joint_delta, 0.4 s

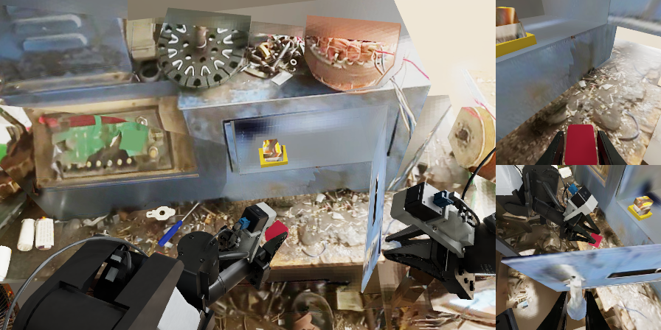R joints -46 62 46 -87 -54 -106, 174 -212 185, 49 66 -57, 80 -59 0, 18. L joints -37 123 34 71 24 8, 315 -93 37, 45 -85 -28, -88 -47 -1, 34. Camera 3 -2 712, 56 -11 -82, -29 -95 -8

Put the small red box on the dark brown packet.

R499501502509500511495 L500512500505495494491
